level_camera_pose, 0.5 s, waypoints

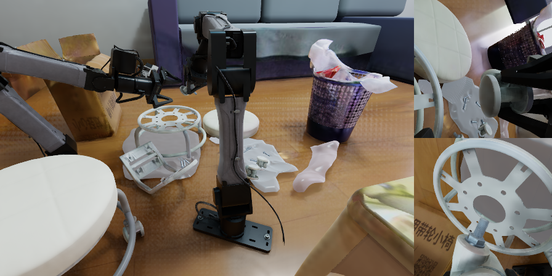R -67 230 770, -42 84 34, 24 46 -85, 40. L -122 236 750, 83 28 48, 45 -84 -29, 89. Camera 488, 0 50 86, 100 0 0
R483558443458584534524546415040 L469559438583528548545416471089

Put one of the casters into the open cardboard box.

R478558440457585530529544415025 L469559438583529548545416471087
